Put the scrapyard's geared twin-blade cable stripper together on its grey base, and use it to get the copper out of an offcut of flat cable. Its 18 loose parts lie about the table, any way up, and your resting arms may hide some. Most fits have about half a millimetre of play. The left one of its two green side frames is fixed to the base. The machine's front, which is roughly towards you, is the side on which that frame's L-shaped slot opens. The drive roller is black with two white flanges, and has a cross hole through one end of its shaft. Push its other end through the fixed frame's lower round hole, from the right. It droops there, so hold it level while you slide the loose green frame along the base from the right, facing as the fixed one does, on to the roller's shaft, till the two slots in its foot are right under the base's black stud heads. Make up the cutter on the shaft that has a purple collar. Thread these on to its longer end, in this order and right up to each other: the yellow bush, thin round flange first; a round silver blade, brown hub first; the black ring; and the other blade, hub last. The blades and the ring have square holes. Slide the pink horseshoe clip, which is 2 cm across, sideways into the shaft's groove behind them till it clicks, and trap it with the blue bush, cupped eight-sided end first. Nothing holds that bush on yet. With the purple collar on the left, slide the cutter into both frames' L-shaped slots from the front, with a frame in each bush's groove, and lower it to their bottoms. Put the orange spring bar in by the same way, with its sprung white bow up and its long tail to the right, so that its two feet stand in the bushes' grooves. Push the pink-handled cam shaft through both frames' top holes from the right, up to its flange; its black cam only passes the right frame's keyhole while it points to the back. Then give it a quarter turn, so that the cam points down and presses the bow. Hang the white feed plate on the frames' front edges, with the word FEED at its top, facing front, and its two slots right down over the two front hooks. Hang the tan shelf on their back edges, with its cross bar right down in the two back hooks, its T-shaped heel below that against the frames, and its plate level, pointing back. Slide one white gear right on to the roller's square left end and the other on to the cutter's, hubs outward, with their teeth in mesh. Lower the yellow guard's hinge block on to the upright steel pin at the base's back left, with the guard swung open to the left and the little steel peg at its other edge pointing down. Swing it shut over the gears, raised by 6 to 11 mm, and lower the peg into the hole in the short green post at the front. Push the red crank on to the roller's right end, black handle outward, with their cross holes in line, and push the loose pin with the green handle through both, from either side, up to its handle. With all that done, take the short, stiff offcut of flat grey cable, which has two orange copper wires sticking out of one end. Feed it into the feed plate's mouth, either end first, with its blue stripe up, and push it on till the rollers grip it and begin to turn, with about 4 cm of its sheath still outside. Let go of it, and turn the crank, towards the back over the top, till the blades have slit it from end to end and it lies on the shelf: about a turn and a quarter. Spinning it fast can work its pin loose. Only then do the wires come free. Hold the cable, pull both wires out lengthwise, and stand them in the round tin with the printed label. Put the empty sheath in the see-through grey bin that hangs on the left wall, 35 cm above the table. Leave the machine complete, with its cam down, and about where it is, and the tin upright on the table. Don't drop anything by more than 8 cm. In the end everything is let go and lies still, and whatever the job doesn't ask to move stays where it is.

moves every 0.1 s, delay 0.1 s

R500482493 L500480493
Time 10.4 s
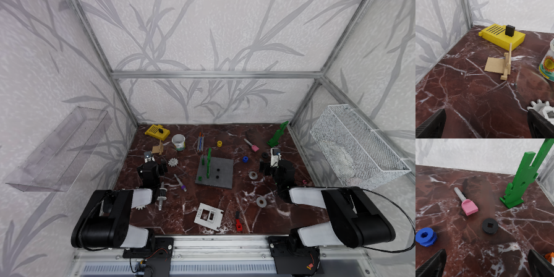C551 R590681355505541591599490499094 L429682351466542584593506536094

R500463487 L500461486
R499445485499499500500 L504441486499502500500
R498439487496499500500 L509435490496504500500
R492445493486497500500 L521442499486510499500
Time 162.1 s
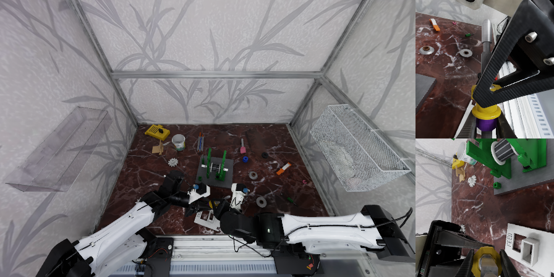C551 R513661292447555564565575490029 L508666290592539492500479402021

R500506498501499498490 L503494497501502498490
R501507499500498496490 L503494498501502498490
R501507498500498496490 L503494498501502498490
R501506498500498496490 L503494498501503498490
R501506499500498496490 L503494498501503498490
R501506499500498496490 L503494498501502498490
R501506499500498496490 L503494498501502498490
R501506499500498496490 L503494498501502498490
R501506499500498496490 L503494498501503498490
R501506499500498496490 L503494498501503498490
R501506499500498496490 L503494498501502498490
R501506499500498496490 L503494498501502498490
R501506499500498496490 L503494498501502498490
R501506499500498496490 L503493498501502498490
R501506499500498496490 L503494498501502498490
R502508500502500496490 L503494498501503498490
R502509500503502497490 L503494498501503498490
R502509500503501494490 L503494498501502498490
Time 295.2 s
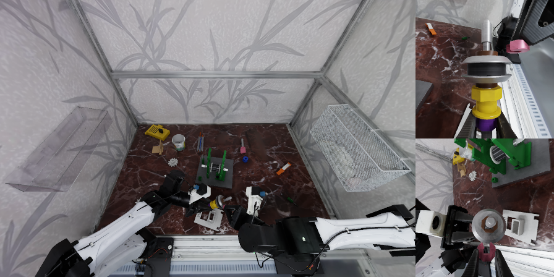C551 R523648282445559560566574488020 L509664288592538489497480402022

R505503509502504501490
R504503509502503501490
R504504510502502500490
R503504510
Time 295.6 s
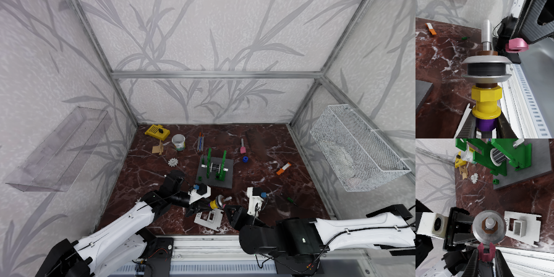C551 R523648284446557562564576487020 L509664288592538489497480402022

R503504509
R502504505
R502505502
R502505500
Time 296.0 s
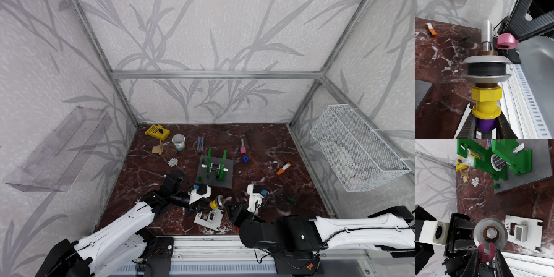C551 R523647285446556563564576487020 L509664288592538489497480402022

R502506500
R502506500
R502506500
R503506500
R503506500
R502505500
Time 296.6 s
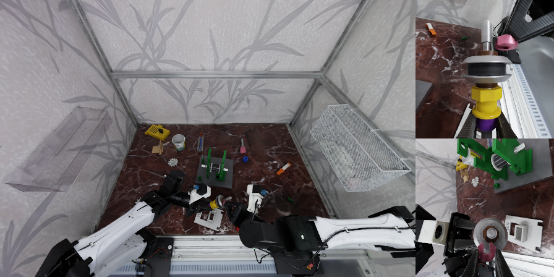C551 R523648285446556563564576487020 L509664288592538489497480402022

R502503500
R502503500
R502503500
R502503500
R502503500
R502503500
R501502500
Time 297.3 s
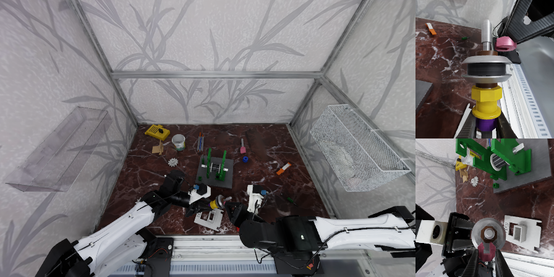C551 R524648285446556563565575488020 L509664288592538489497480402022

hold
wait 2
R500502501499499498490
R499503502499498497490
R499504502498496496490
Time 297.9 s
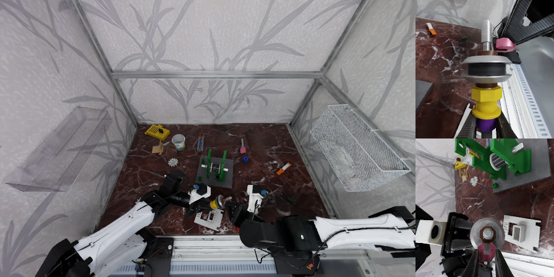C551 R524649286447557562565575487020 L509664288592538489497480402022

R498504501498495496490
R498503500499496497490
R498501498499497498490
R498500498
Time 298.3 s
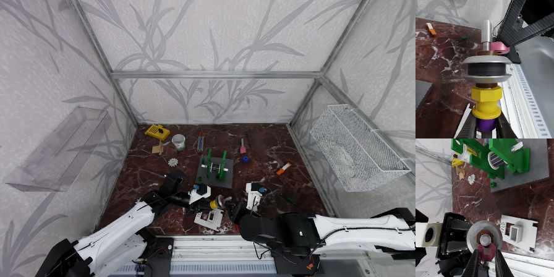C551 R524650286446560560568573489020 L509664288592538489497480402022

R498500499
R498500499
R498500499
R498500499
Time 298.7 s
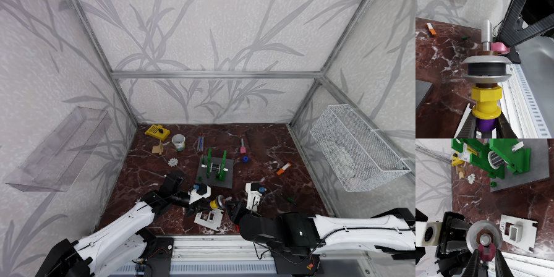C551 R524650286446560560568572489020 L509664288592538489497480402022

R498499499
R498499498
R498499499
R498499499
R498499499
R498499499
R498499499
R498499499
R498499499
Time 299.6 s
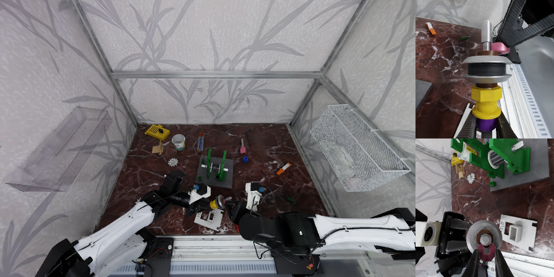C551 R524650286447560559569572489020 L509664288592538489497480402022

hold
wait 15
R499500501
R498500503501499500490
R498500505
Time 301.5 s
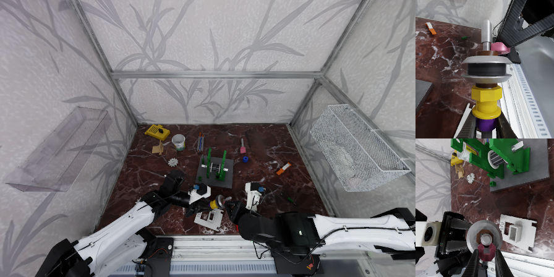C551 R524650287447560559569572489020 L509664288592538489497480402022

R498501506
R499502506
R499502506
R499502507 L501499498
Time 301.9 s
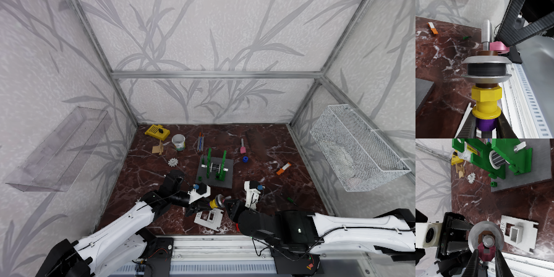C551 R523650288446561558569572489020 L509664289592538490498480402022

R500502508 L501499498
R500502508 L501499498
R500502509 L501498497
R501502508 L501498496
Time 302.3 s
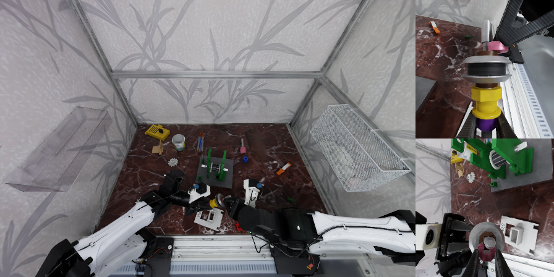C551 R523650289446561557569571489020 L509664290592539492500480402022

R501502506 L501498496500503498490
R501502505 L502498495500503498490
R501502505 L502498494500503498490
R501502505 L502498494500503498490
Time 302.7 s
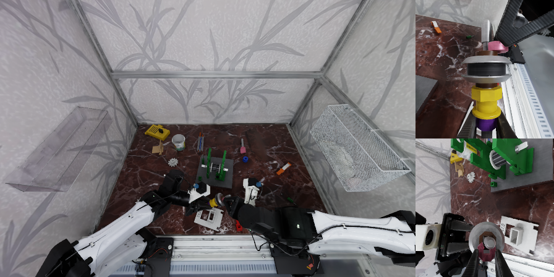C551 R523650290445562557569571490020 L509664290592539492500480402022

R501502505 L502497494500503498490
R501502505 L502498494500503498490
R501501504 L502498494500504498490
R501501503 L502497493500504498490
R501500502 L502496493500504497490
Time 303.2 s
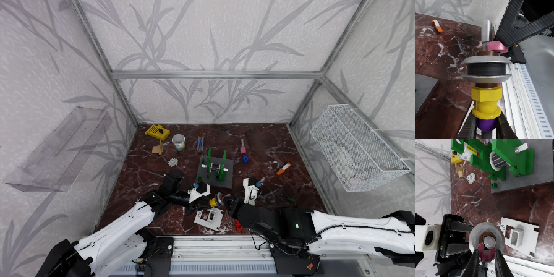C551 R523651290446561558569571490020 L509665291592539493502479402022

R501500502 L502496493500504497490
R501499502 L502496492500505497490
R501500502 L502496492500505497490
R501499502 L502496492500505497490
R501500502 L502496492500505497490
R501500502 L502496492500505497490
R501500502 L502496492500505497490
R501500502 L502496492500505498490
R501500502 L502496493500504498490
R501499497 L502496493500504498490
R502499493 L502496493500504498490
R502499491 L502496493500504498490
R502500492 L502497493500504498490
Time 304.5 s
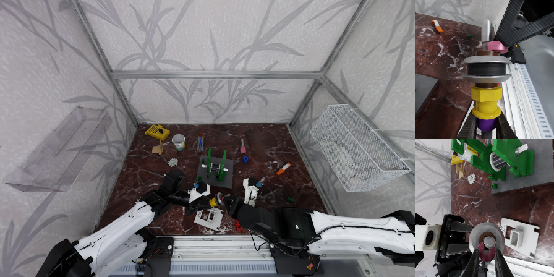C551 R523650290446560559569572491020 L509664290592539492500479402022

R502501494 L501498495501503498490
R502501495 L501498496
R503502498499501499490 L501498496
R503502501499503499490 L501498497
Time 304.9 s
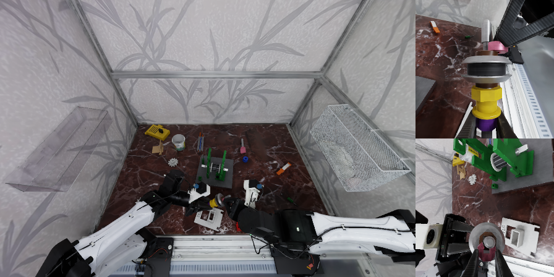C551 R523650289446559560569572491020 L509664290592538491500479402022

R503503501498502499490 L501498497
R502503501497501499490 L501498497
R501503500497499499490 L501498497
R501503500497498499490 L501498497
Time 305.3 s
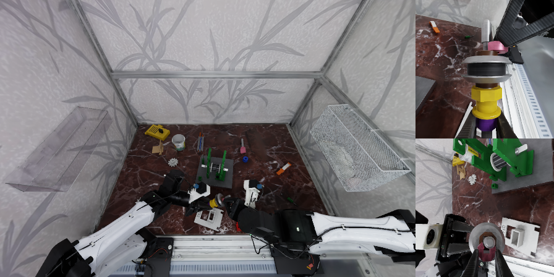C551 R523650289446560559568572490020 L509664290592538491500479402022

R500502499499497499490 L501498497
R500501499501497499490 L501497498
R500500499502499499490 L501497498
L501497498
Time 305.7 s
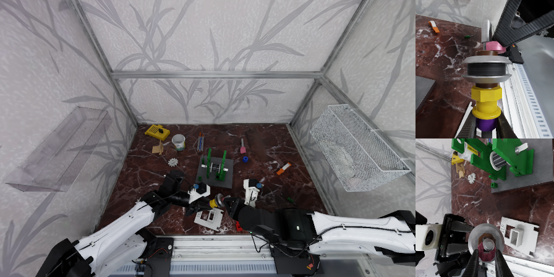C551 R523650289445560558569572491020 L509665290592538491499479402022

R501500499502502500490 L501497498
R501500499502503499490 L501497498
R502500500501502499490 L501498498
R501501500499501500490 L501498498
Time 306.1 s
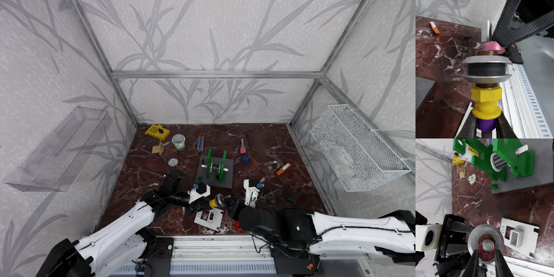C551 R523650290446559559569572491020 L509664290592538491499479402022

L501498498
L501498498
L501498498
L501498498
L501498498
L501498498
L500498498
L501498498
L501498498
L500498498
L501498498
L501498498
R500501498 L500498498
R500501500 L500498498
R500501502 L500498498
R500502503 L501498498
R500502504 L501498498
R500502502
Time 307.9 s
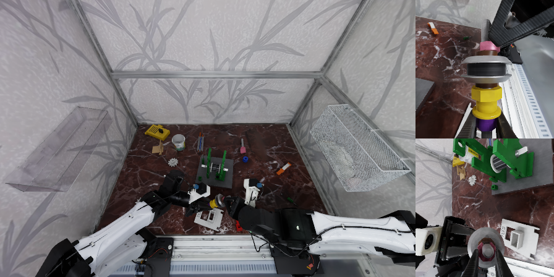C551 R523650291446559560569572491020 L509664289592537490498479402022

R500502500
R500502500
R500502500
R500502500
R500502500
R500502500
R500502500
R500502500
R500502500
R500502500
R500502500
R500502500
R500501500499500500522
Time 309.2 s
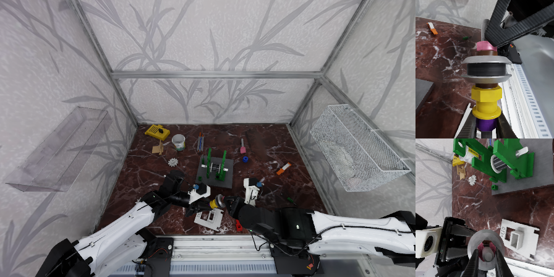C551 R523650291446559559569572491020 L509664289592537490498479402022

R499500499500499500522
R499501499500499500515
R503504497 L495508512498493505490
R506507497499499496500 L495512514497491506490
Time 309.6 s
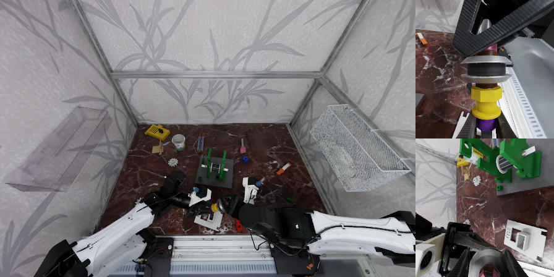C551 R521649291443556560566575492040 L511661285593532483488482402022

R506507497499499496500 L495512513497492506490
R507507497499499496500 L496512512497492507490
R507507497499499496500 L496512512497492507490
R507507496498499495500 L496512512498492506490
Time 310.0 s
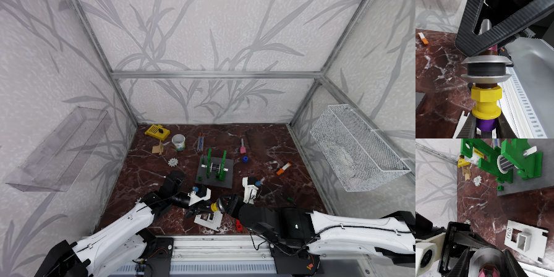C551 R521649291443556560566575493040 L510661285593532483489482402022

R507506496498500495500 L496511512498492506490
R507506496498500495500 L496511512498492506490
R507506497498500496500 L496511512498492506490
R507506496498500496500 L496511512498492506490
R507506496498500495500 L496511512498492506490
R507506496498500495500 L496511512498492506490
R507506496498500496500 L497511511498493506490
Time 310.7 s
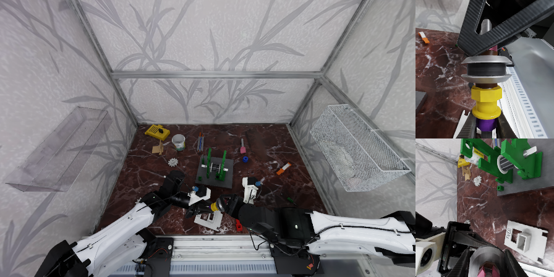C551 R521649292443556560566575493040 L510661286593533485491482402022

R507505496498499496500 L498509508498495505490
R507505496498499496500 L499506503498497503490
R507505496498499496500
R507505496498500496500
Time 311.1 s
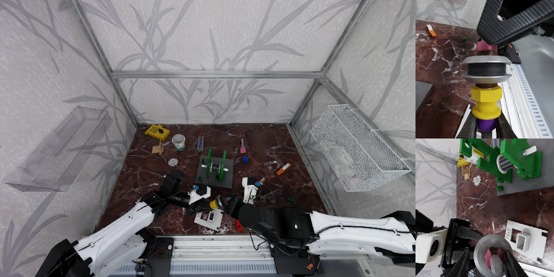C551 R521649291443556560566575493040 L509664288592537490497481402022

R507505497499500496500
R507505497499500496500
R507505497499500496500
R517496498499500496500
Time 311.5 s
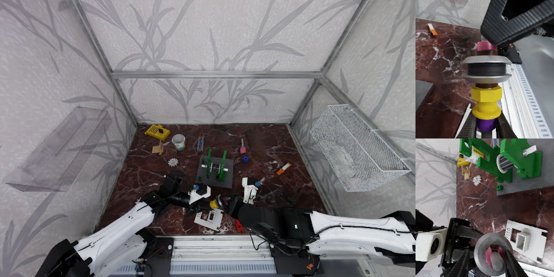C551 R521649291443556560566575493040 L509664289592537490497480402022

R527486500499500496500
R532480507500499491512
R532477514502498486512
R522489525504494475506
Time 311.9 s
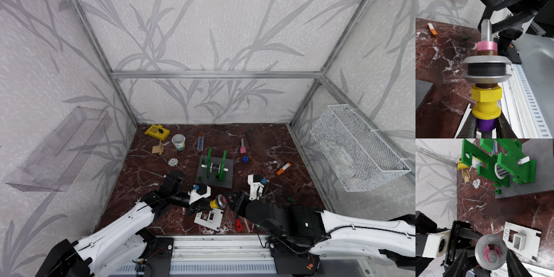C551 R528641296446557562568573493052 L509664289592537490497480402022

R516504531505490466500
R513516539503486459500
R513521541501482457500
R516524545498479459500
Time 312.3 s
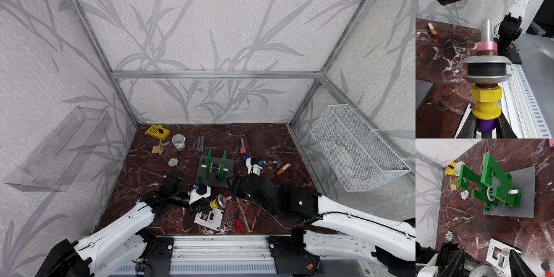C551 R530644310463569562587549499052 L509664289592537490497480402022

R516525548496477462500
R516533548492477466500
R515539546490477471500
R519542543489478477500
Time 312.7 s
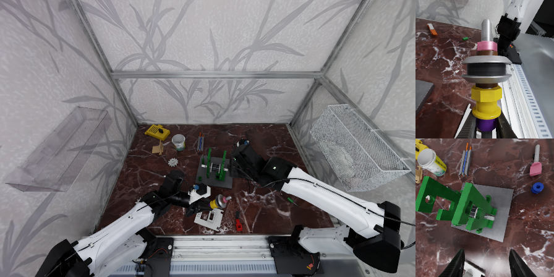C551 R536655333481583552598514513052 L509664289592537490497480402022

R522542541488479481500
R524539541489480485500
R524538541489480489500
R527538538489480492500
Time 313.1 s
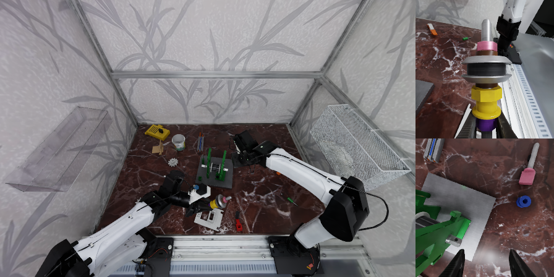C551 R545668347488590541597502524052 L509664289592537490497480402022

R530540536489481494500
R531538530490482496500
R530537526491483498500
R523530518492485500500
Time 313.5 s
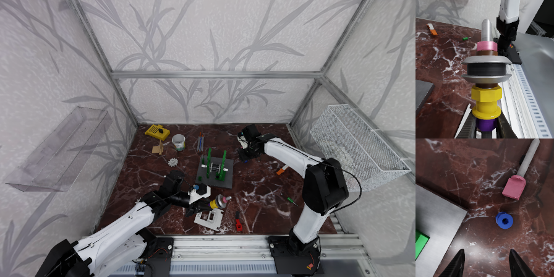C551 R559682361490595531593498536052 L509664289592537490497480402022

R518524513493486501500
R507512505495489501500
R499504499496492502500
R494500495496495502500
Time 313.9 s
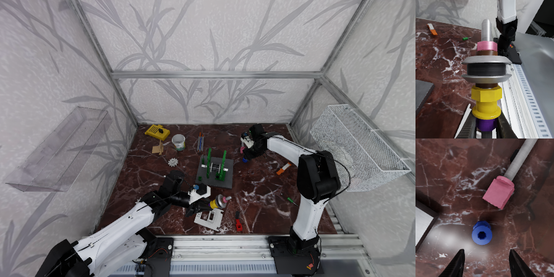C551 R565688366488595527589499545052 L509664289592537490497480402022

R493499493496497502500
R494500493496499501500
R495501492495499501500
R495501492495499501500
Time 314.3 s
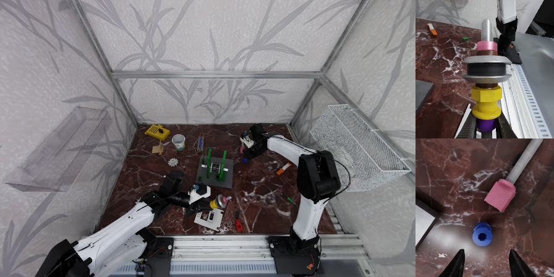C551 R564688366487595528589499546052 L509664288592537490497480402022

R496501492495499501500
R495501492495499501500
R495501492495499501500
R495501492495500501500
R495501492495500501500
R495501492495500501500
R495509495494500501491
R494515497494499501491
R495520497494499500495
R496515495494500500500
R496512497496500500500
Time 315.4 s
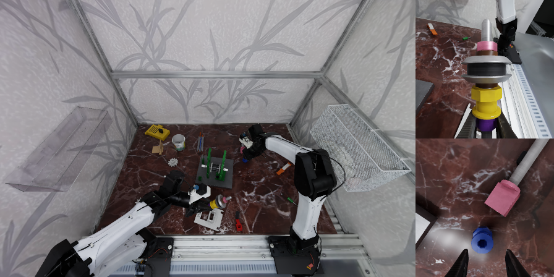C551 R564693367487596525588500547043 L509664288592537490497480402022

R496509498497500501500
R496510499497500501500
R496510498496500500500
R496511497496500500500
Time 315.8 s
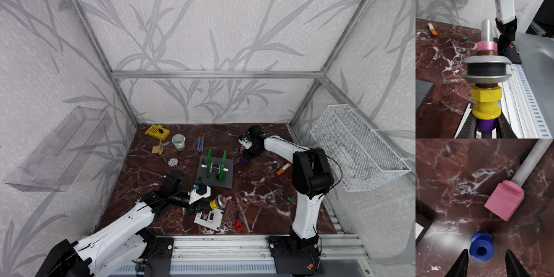C551 R564695368487596525588500547043 L509664288592537490497480402022

R496511497497500501500
R496510497
R496508496497500501500
R497508493496500500500
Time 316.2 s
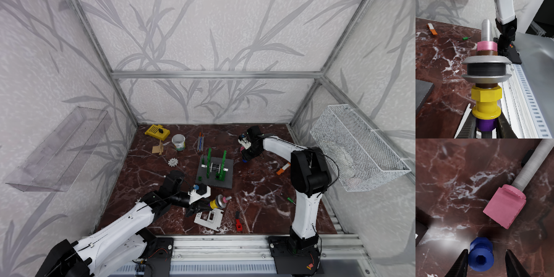C551 R563696369487596526588499547043 L509664288592537490497480402022

R497508492495500500500
R498507491495500500500
R498506491495500500500
R497505492495500500500
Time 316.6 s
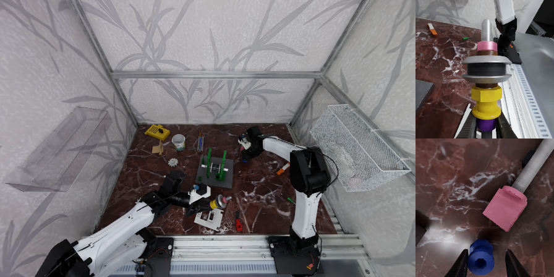C551 R563697369487596526588500547043 L509664288592537490497480402022

R497505492496500500500
R497505492495500500500
R497505492496500500500
R497505492496500500500
R498505492496500500500
R498505491495500500500
R498505491495500500500
R498505491495500500500
R498505491495500500500
R498505491495500500500
R498504492496500500500
R497502494497500500500
R497500496
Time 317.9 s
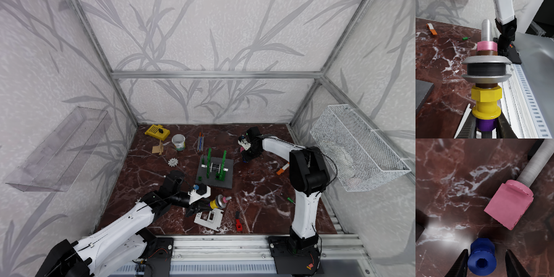C551 R563698368487597523588501547043 L509664288592537490497480402022

R497500498
R497500498
R497500499
R497499499
R497499499
R497499499
R497499499
R497500498
R498500499
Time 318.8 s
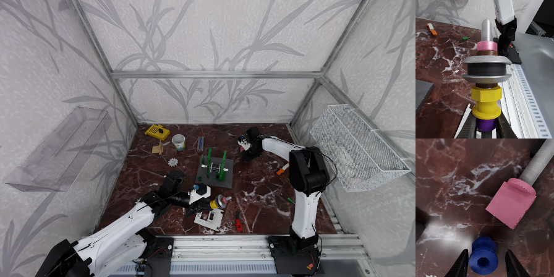C551 R563698367487597522588501547043 L509664288592537490497480402022

hold
R500500499500500501476
R500500499500500501476
R500500499500500500488
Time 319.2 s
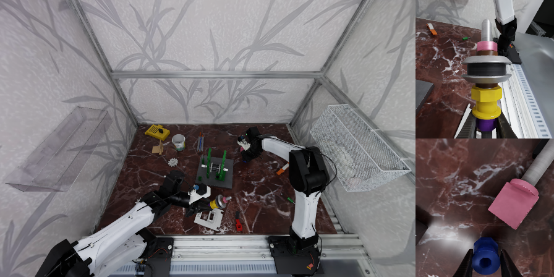C551 R563698367487597522588501547029 L509664288592537490497480402022

R500500499500500500491
R500500499500500500491
R501500499500500500491
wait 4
R500491499
R500481499
R500473499
R500467501
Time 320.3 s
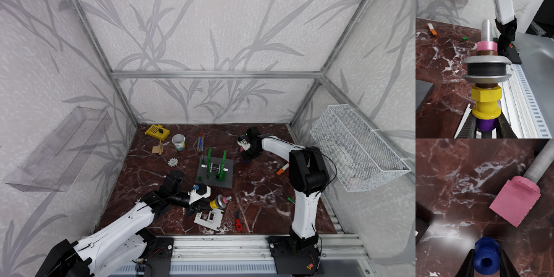C551 R563697367487597520588502547029 L509664288592537490497480402022

R500472501
R500477500
R501481499
R500483501
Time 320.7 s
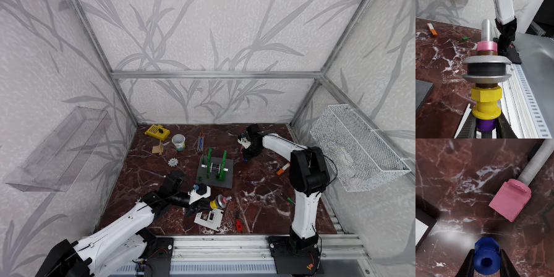C551 R563694366488597519588502547029 L509664288592537490497480402022

R500482502503500501490
R499482503504500501490
R499482503504500501490
R499482504504500501490
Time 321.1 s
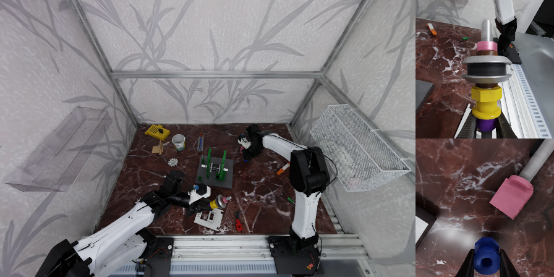C551 R563694366488598518588502547029 L509664288592537490497480402022

R499482504504500501490
R499482504504500501490
R499483504504500501490
R499483504504500501490
R499484504504500501490
R500487503504500501490
R500488503503500501490
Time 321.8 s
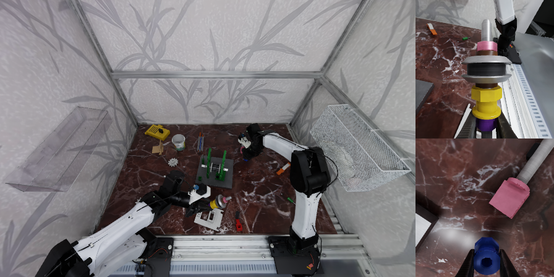C551 R563693366488597519588502547029 L509664288592537490497480402022

R500488502503500501490
R500489502503500501490
R500489502503500501490
R500489502503500501490
R500489502
R500490502
R500491502
